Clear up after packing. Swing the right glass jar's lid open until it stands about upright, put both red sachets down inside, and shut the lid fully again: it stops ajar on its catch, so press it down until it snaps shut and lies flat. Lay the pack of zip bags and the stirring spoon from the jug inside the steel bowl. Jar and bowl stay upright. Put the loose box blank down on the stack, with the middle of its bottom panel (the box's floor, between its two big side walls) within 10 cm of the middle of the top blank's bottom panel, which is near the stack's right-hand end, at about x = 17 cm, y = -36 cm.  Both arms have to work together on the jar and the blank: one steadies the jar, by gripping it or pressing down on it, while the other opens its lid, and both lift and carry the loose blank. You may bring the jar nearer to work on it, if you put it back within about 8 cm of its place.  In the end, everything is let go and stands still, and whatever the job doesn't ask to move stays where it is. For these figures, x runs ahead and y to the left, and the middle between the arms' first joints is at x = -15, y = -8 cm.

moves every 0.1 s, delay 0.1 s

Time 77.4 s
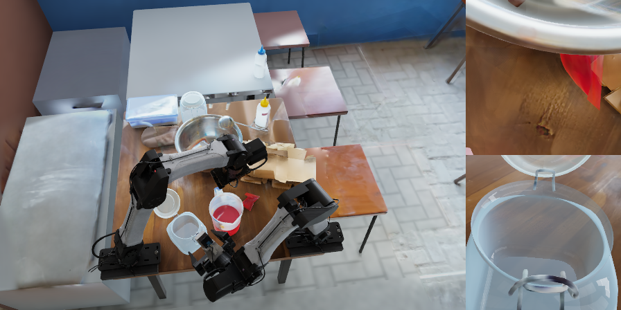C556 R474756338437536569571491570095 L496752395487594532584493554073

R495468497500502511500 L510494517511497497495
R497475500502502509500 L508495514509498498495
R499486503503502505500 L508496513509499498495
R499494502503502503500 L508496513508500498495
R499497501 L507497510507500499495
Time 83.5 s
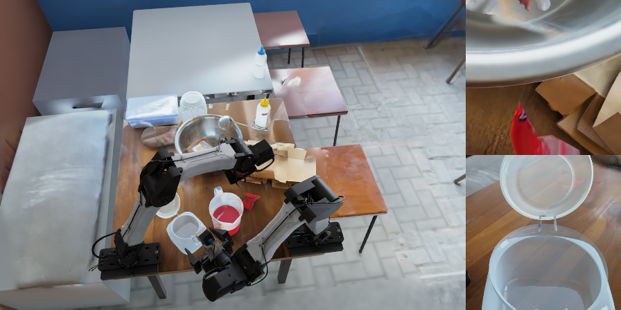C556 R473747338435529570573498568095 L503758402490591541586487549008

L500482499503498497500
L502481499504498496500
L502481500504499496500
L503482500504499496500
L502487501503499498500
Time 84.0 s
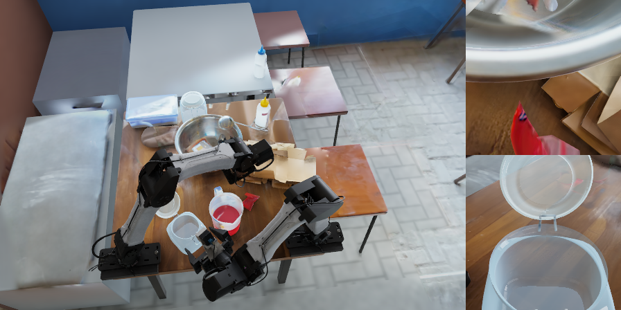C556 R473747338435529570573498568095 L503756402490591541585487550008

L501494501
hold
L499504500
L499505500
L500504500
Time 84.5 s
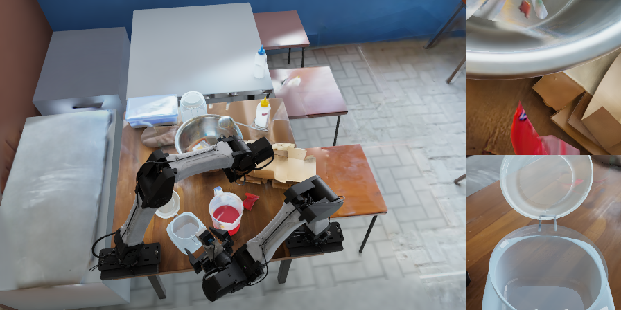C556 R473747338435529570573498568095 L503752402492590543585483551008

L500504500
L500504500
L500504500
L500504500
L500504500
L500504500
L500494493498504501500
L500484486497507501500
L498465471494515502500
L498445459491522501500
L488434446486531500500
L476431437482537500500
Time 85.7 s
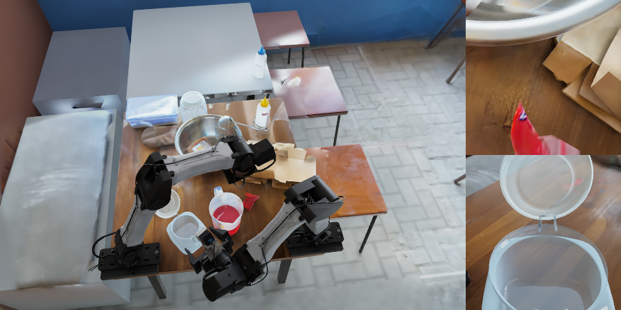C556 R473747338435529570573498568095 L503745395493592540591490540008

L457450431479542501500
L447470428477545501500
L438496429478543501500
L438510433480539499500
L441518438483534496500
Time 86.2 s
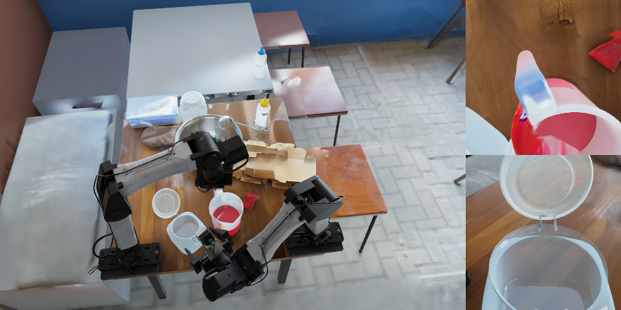C556 R473747338435529570573498568095 L485730371506598518600495496008

L445518444486529492500
L456519455489523491500
L466520463491519490500
L485525477494513492500
L497531487495508494500
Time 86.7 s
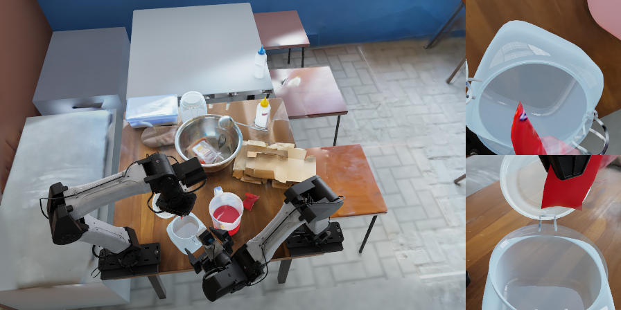C556 R473747338435529570573498568095 L461738352510599501594490468008

L506531494497505494500
L509528497498503493500
L509524498499502493500
L510522498500502492500
L510522498500501492500
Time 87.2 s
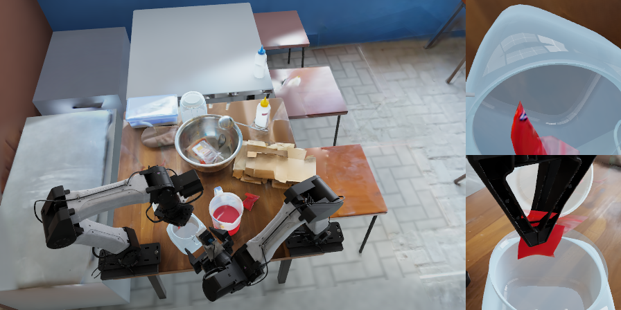C556 R473747338435529570573498568095 L459751350510600498593490464008

L510522498499501493500
L512520498499501493500
L514519498499501493500
L515519498499501494500
L515520497498501495500
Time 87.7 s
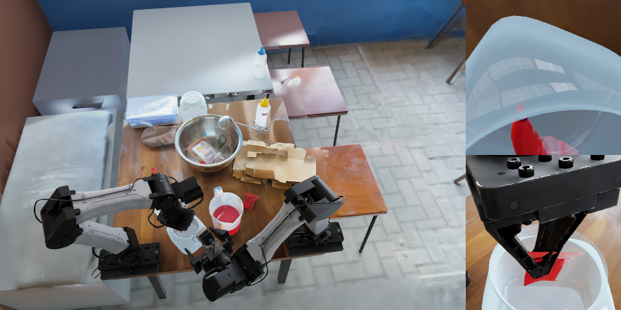C556 R473747338435529570573498568095 L460759350512599499592489463008

L515518497498500495500
L515518497498499495500
L512511497498499495500
L509506497498499495500
L507502497498499495514
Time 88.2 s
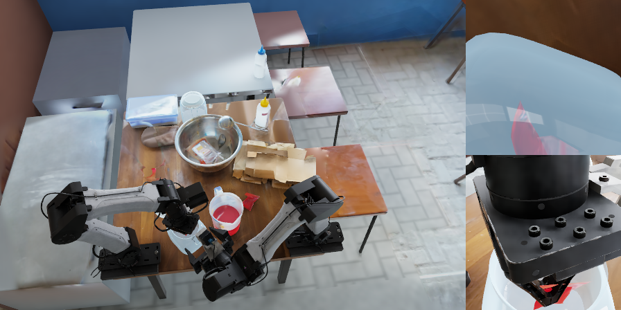C556 R473747338435529570573498568095 L463765351512599499592488463008

L505502496498500496509
L504502495498500497500
L503502495497500497500
L503501496498500497500
L502500497
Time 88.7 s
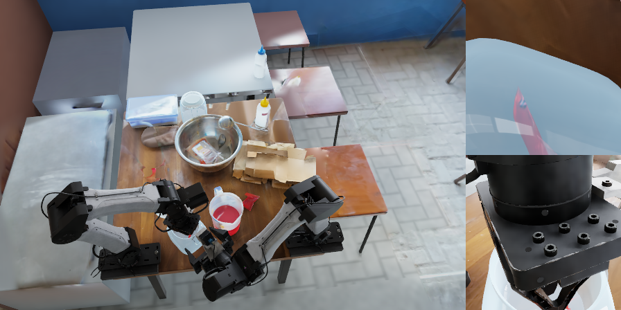C556 R473747338435529570573498568095 L464766350514599499592486463017

L502499498
L501499498
hold
hold
hold
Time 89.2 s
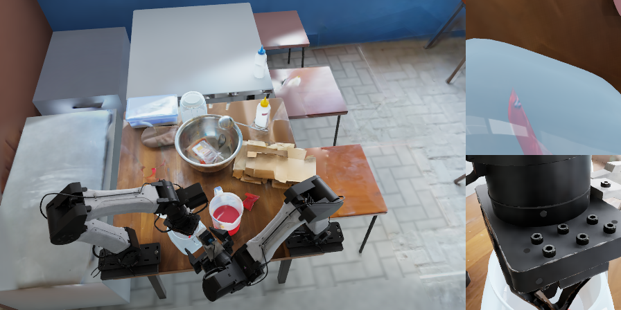C556 R473747338435529570573498568095 L464766350516599498592484463017

hold
hold
R507491496502495493500 L496491500
R514481492503490486500 L492481500
R528468490506481473492 L489470501
R539457490508475465492 L490462502
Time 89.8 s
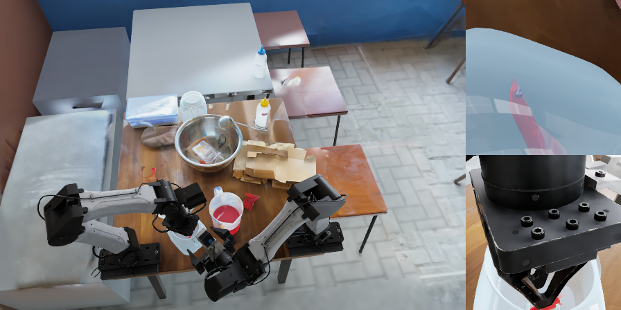C556 R474747337435532569571492570095 L463765349517599497591483463017

R549463501511471457485 L493450504
R556478512514470450489 L493443503500501503500
R562497523515470444488 L490437508500502504500
R565506528514471440493 L485437511500503504500
R566509532509473439490 L468452529502510505495
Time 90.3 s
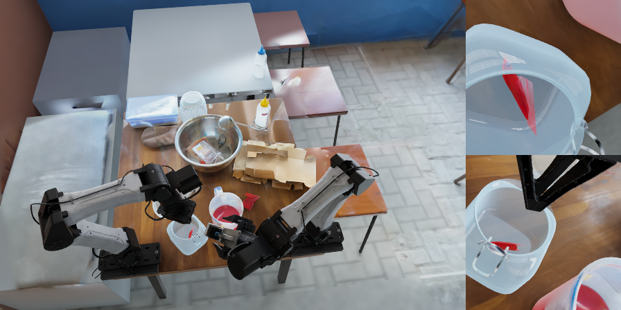C556 R491732338437559551530458586073 L464742351522598499591479464017

R567508532503474439493 L453465544504518504495
R564510533492478440490 L439483553506525503494
R562512533484482441493 L436494553507533501495
R554517534470490448489 L443500545507536499495
R547522531460495454492 L451501541507537498500
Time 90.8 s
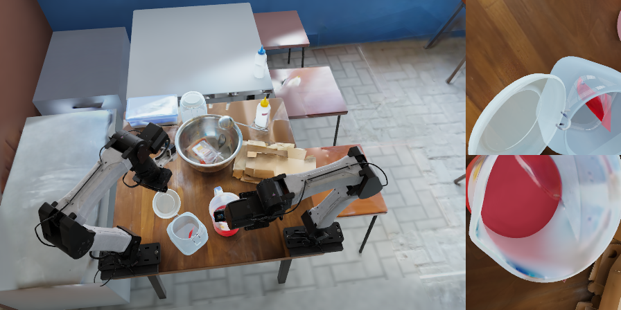C556 R511734356483590540483457589057 L444731372522598502589481457006

R534529532451502470488 L466499532507534497496
R521531531445505484492 L477498524506529497500
R507534536445507503487 L490497513505521498500
R495536541448509517491 L497496506503514498500
R488533540458507527488 L500495503502509499500
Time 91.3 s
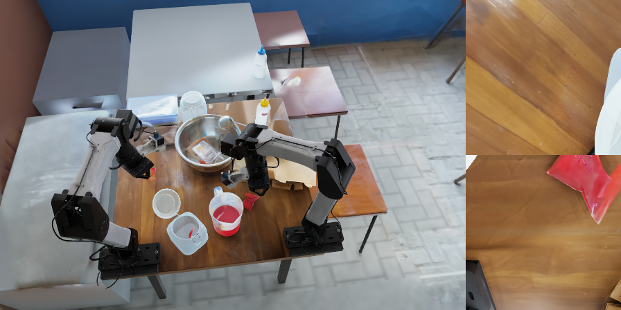C556 R524748380517597483499518598038 L432732383525597501573482434000

R481529540468505532493 L500495503501506499506
R479518529480502530493 L500496503501504499500
R479510520487500526500 L499496502
R483501506492499519500 L499498501
R486496499494499513500
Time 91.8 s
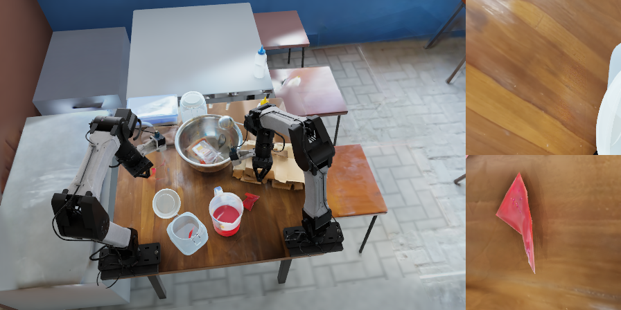C556 R523760397490587452501548588027 L432731384526597501569482430000

R490495495495499508500
R492495494495500506500
R493495494495500505500
R494496494495501504500
R495496494496501503500
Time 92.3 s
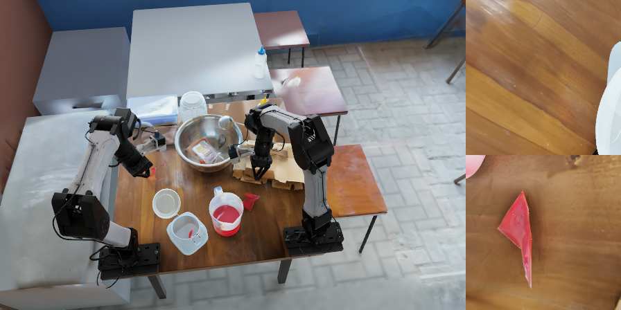C556 R521760398485586451495549587027 L432731384526596501568482429000

R498497495496501501500
R500497495
R501498497
R501499498
hold
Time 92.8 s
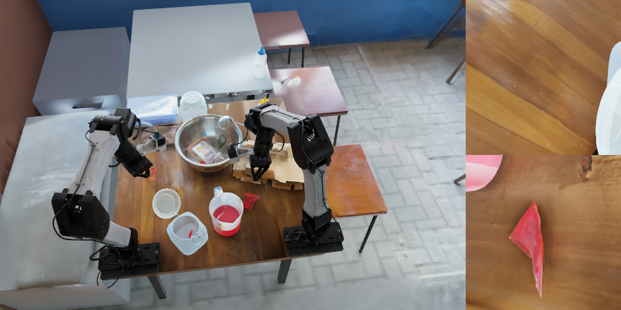C556 R519759396482583448495552585027 L432731384526596501568482429000

hold
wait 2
R500508495
R499515489501501500500
R497524483
R494529481
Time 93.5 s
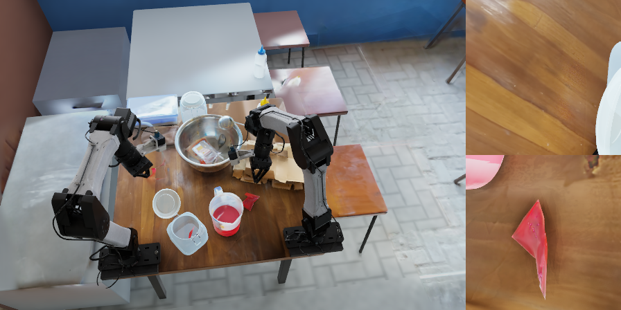C556 R520761394483582446496554584027 L432731384526596501568482429000

R490526486504502502500
R489523491506502503500
R490518495506502504500
R491514497506502504500
R492511498505502503500
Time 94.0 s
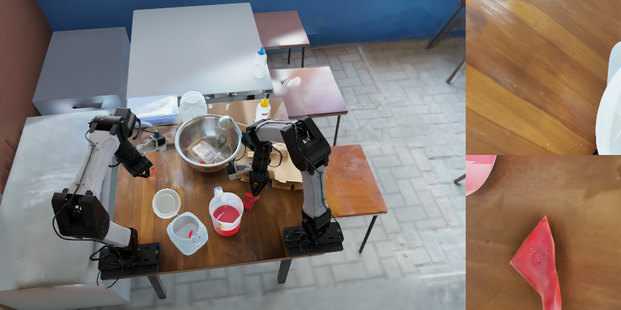C556 R519771387485582445496556583027 L432731384526596501568482429000

R492510497504502503500
R494507498504502503500
R495504499503502502500
R496501500503501502495
R497500500503501502495
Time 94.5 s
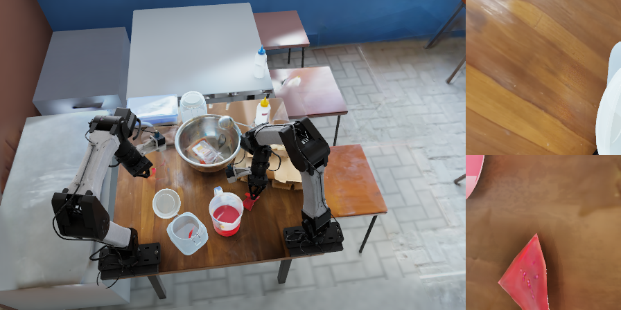C556 R518774386484583446497554584026 L432731384526596501568482429000

R497500500503501502492
R497500500503501502492
R498499500502501502492
R498498501502500502493
R499499501501500501494
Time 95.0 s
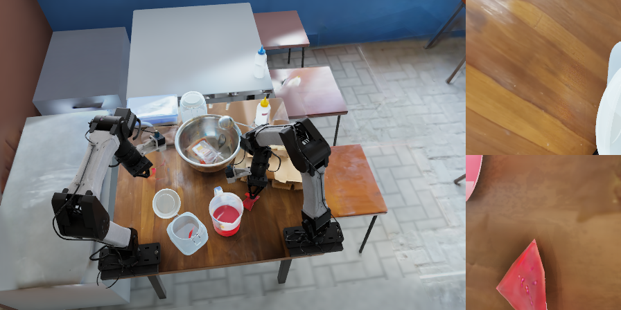C556 R517774386482583448497553585013 L432731384526596501568482429000

R500500500501500500495
R500500499500500500495
R501500499500500500495
hold
hold
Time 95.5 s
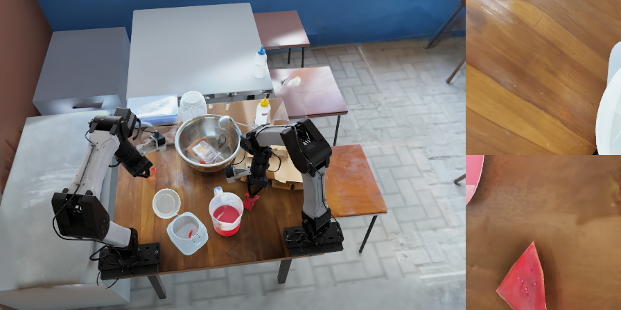C556 R517774386481584449496552585000 L432731384526596501568482429000

hold
R501492501500500500506
R501484501
R501473502
R502464503
R502457504
R504453502
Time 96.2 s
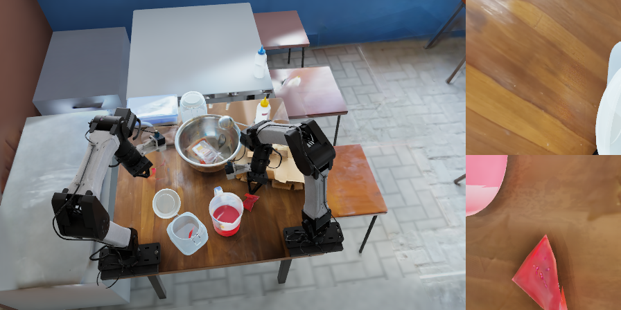C556 R516767387480584450496550586000 L432731384526596501568482429000

R505460499497499498500
R507468498497499497500
R507481497497499497500
R506489498497499498500
R505493500
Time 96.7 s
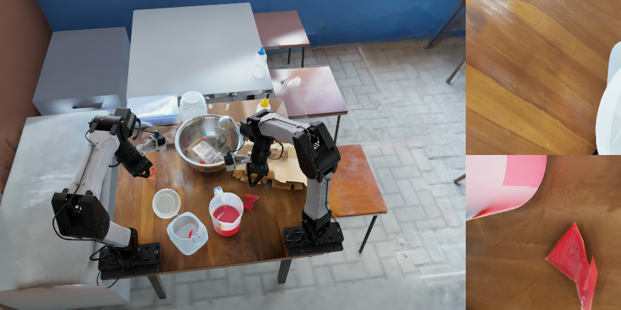C556 R516756387481584449496551586000 L432731384526596501568482429000

R503494502
R502495503
R502495503
R502497502
R502498501
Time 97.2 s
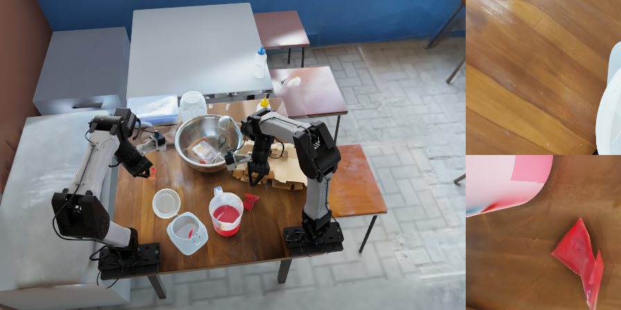C556 R517754387481583448496552585000 L432731384526596501568482429000

hold
hold
hold
R501502500
R501502501
R501502500
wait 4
R499502499500506494514
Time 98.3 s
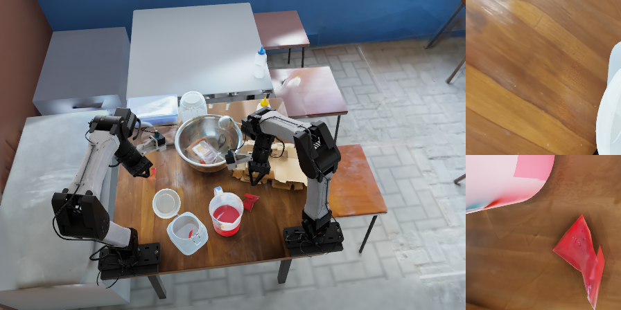C556 R517754387482583448495552585000 L432731384526596501568482429000

R499503498501511489508
R498505497502524480510
R496506495504533473500
R496506495507543468512
R497505496509550466508
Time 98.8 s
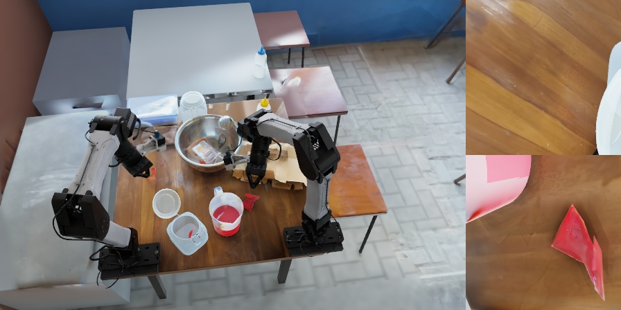C556 R517755386487586451517551584014 L432731384526596501568482429000

R498505499511556467511
R498505500513559469507
R498506501515562472511
R497506502517563475507
R496506503518565479511
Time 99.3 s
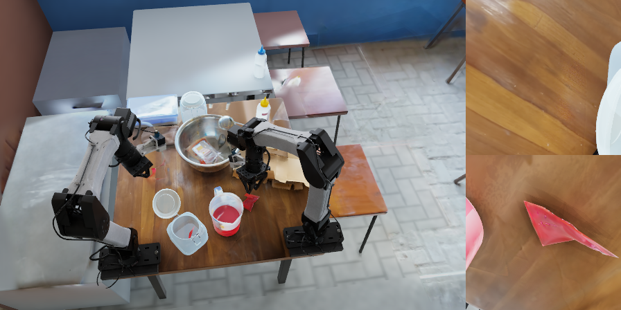C556 R516757384500594467582519554032 L432731384526596501568482429000

R495505504519565482508
R495505504520566486513
R494505504521566490509
R494505505519560494512
R493505506518554497507
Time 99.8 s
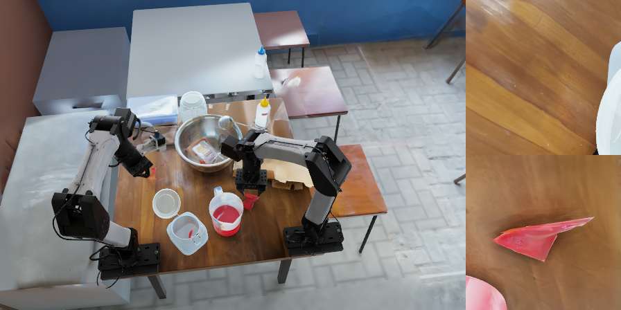C556 R516759382503599484599494486051 L432731384526596501568482429000

R494504507515543499507
R495504507513534500500
R496502508510523501500
R496501508508514502500
R497500507506508502500
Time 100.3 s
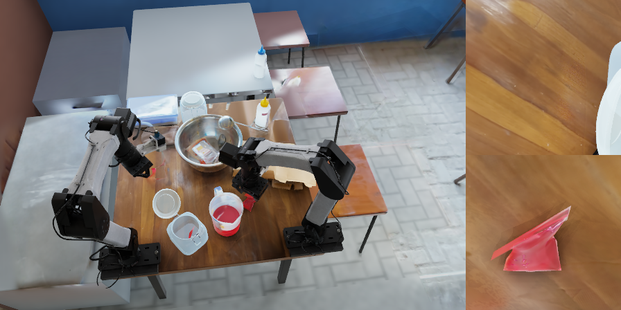C556 R515760382503600494583494445059 L432731384526596501568482429000

R498500505505504502500
R498500504505503502500
R498499504505502501500
R498499504504501501500
R499500503
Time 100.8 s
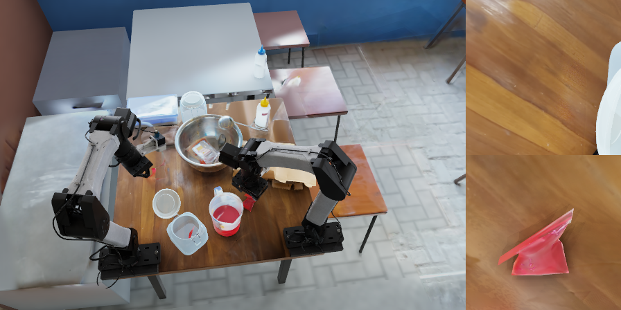C556 R515760383502600497581497441059 L432731384526596501568482429000

R499500502
hold
hold
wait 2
R501511499
R501522499
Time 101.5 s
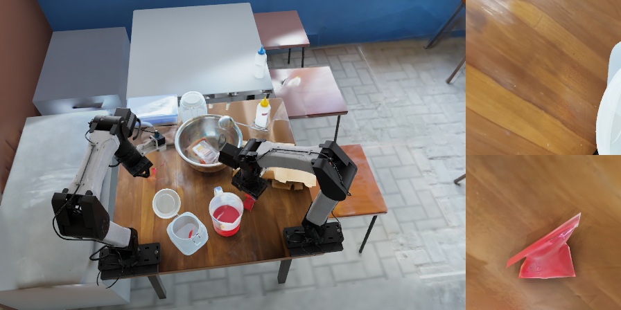C556 R514760384501600500580499440059 L432731384526596501568482429000

R501532499
R498536501
R495533502
R494529503
R494523503
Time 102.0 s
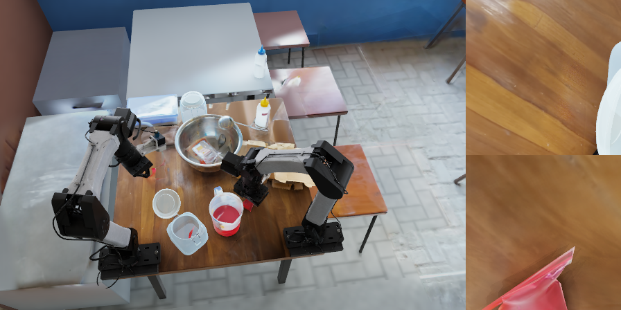C556 R516771382502600499580497440059 L432731384526596501568482429000

R495521503
R497521502
R498521501
R498516501
R498510501
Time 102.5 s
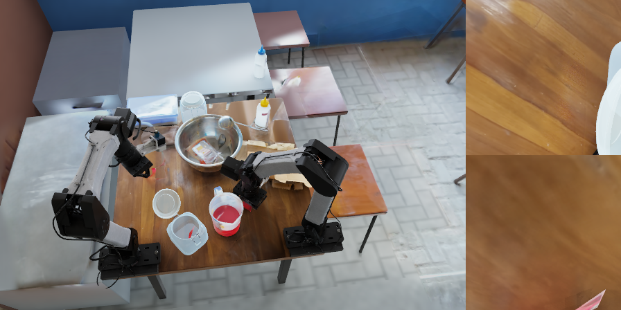C556 R515777383501600500580499440059 L432731384526596501568482429000

R499506501499499500495
R500505500499499499495
R501505499499499499494
R502505499499499499494
R502505499499499499494
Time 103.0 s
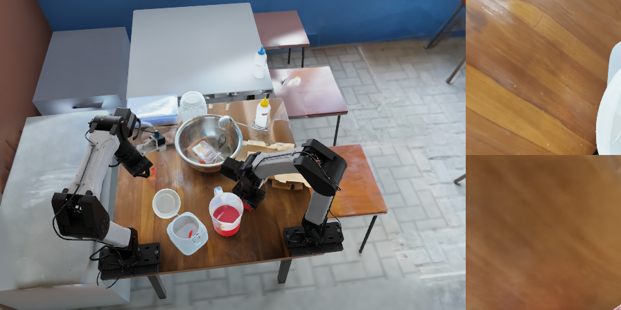C556 R514779384500600500580501440054 L432731384526596501568482429000

R502504499499499499494
R501502499499500499494
R500502500499500499494
R500502500499500500494
R500502500499500500494
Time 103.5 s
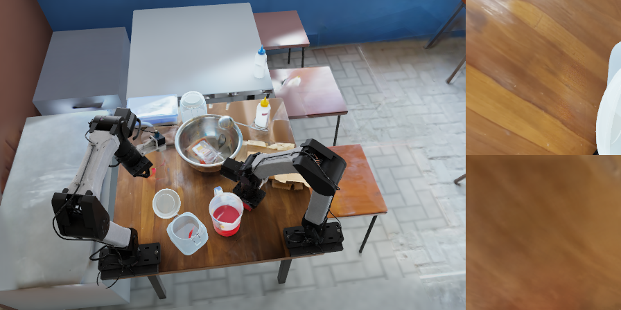C556 R515780383500600500581500441042 L432731384526596501568482429000

R500502499499500500494
R500502499499500500494
R500502499499500500495
R500502499499500500495
R500495498499500500507
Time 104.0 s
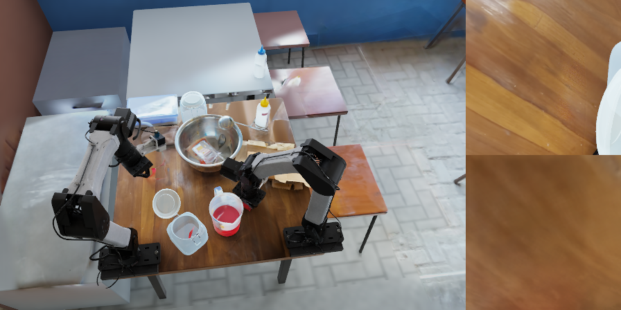C556 R514780383500600500581500441039 L432731384526596501568482429000

R500489498
R500480499
R500472499
R499460501
R499451502
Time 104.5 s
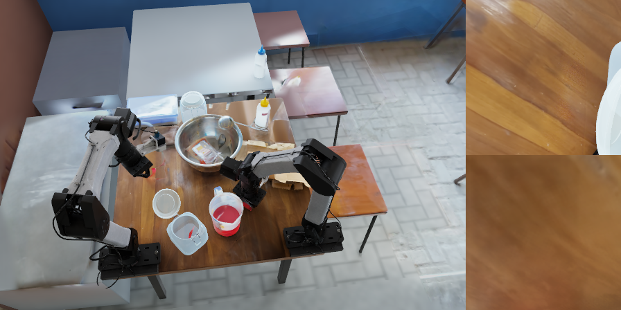C556 R515777383502600499581497441039 L432731384526596501568482429000

R501453502
R503460500
R506473498
R505481497
R503485498
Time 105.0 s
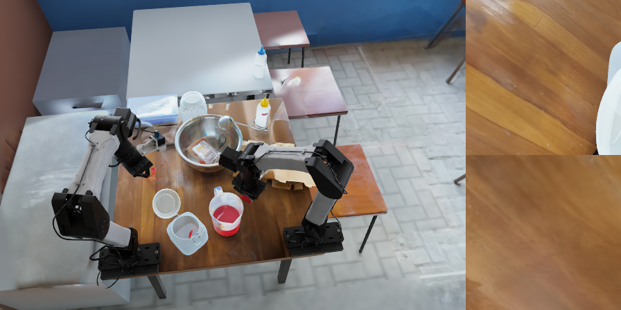C556 R515766384502600499581498442039 L432731384526596501568482429000

R500485500
R498485501501501503500
R497486501501501503500
R497488501501501503500
R499493500
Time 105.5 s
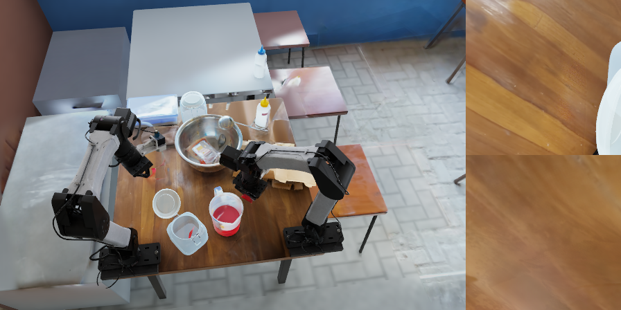C556 R515764384502600499581498442039 L432731384526596501568482429000

R500498499
hold
hold
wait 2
R500488504 L507498499503493501514
R500477507 L515497497506486501507
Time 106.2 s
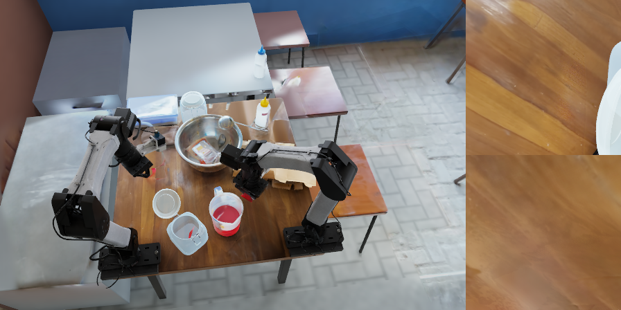C556 R515762384501600499581499441039 L432731384526596501569482430002

R494461509498501503500 L522496495510474498506
R490451507495502505500 L526495495513464495500
R478448501489504511500 L523496499514455488507
R470451496484506515500 L522495504514451483500
R456467491476507520500 L519495510512450476506
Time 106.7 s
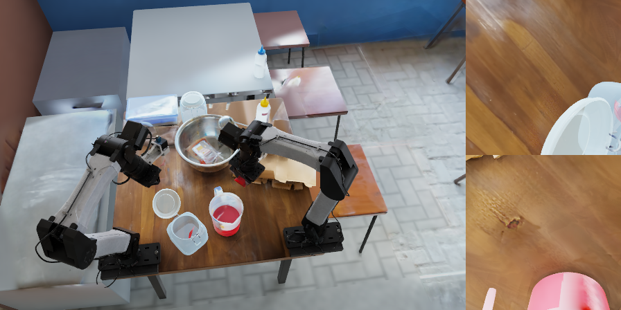C556 R508743389488599498577508437039 L440730378528594521586485451013

R445481490471508523500 L520493513511451472505
R434495490469505525500 L520491514508453466507
R426499492471503527500 L521489514506455462500
R423498495476500527500 L523487513504459458506
R424496498480498525500 L525485512502462456505
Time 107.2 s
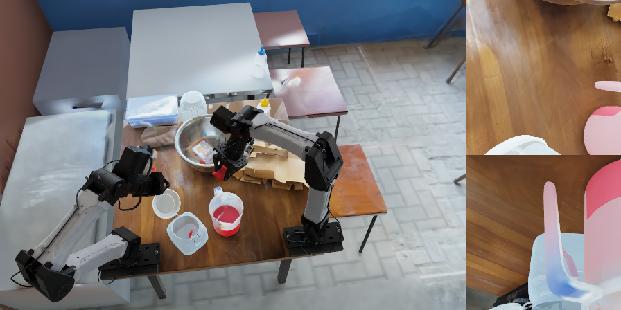C556 R488737388462587470569506428039 L447731375540579547590456497023

R437494499485497520500 L525483512500468456507
R450495498489496516500 L525482512498473458505
R469496495493496510500 L520482512498479465500
R481498495495497507500 L517481511499484471500
R488500496497498505500 L511483511501489481500
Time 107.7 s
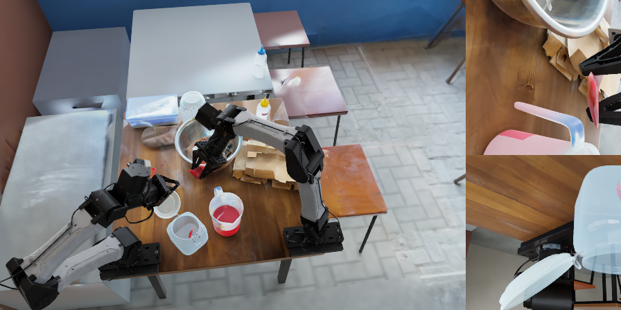C556 R470736389447574458569508428039 L456730374555560558559423524030

R491502497497499503500 L507485510503492488500
R492503497498499503500 L504488509504495493500
R492504497498499503500 L503490508504496495500
R493504497 L502492507504497496500
R496506498 L502493506504498497500
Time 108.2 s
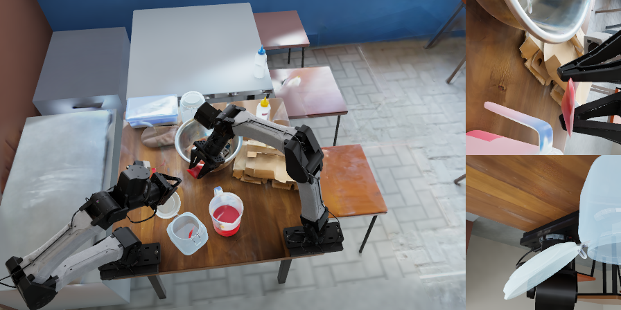C556 R468735388445571457569510428039 L458728375557555561548417530030

R499506499 L502494505504499498500
R501505499 L501495503503499499500
R502503499 L501497502
R502502499
hold
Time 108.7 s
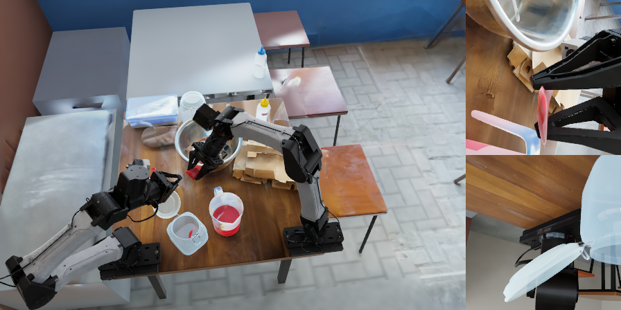C556 R467736388445570455569509429039 L458726377557551564545415527030

hold
hold
hold
L503506504
L507511509
L511515515
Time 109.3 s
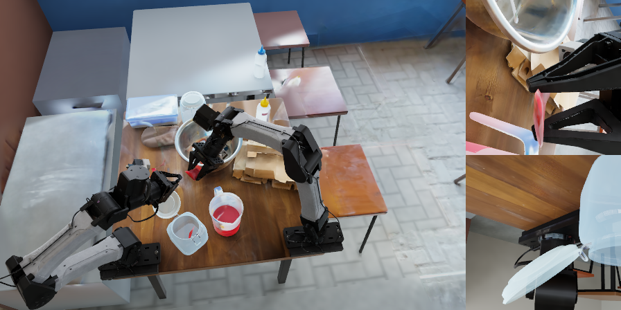C556 R468737388445570455569509429039 L458727377557551564545415527030

L514516518
L516511519
L518507518502502498500
L517503515503503498500
L514502513503502498500
